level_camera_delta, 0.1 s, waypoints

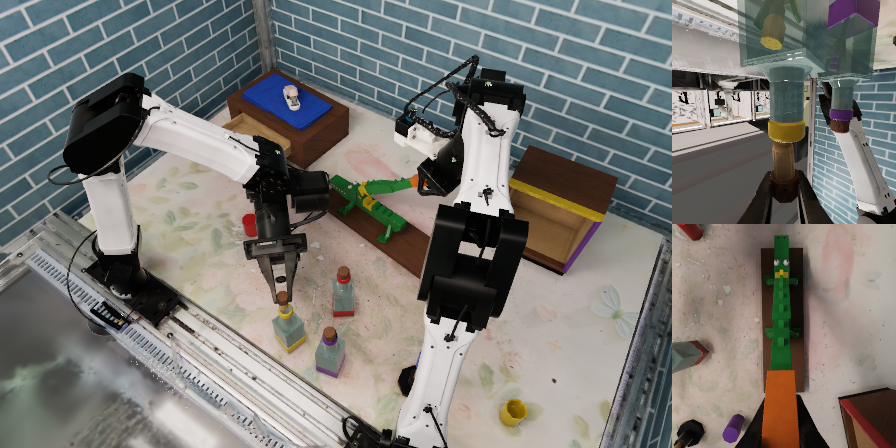R 160 616 571, -29 92 27, 68 0 73, 18. L -88 658 375, 16 30 -94, 98 1 17, 19. Camera 817, 0 78 62, 100 0 0

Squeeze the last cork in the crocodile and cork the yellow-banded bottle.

R500499501500501500496 L502503502506500497487
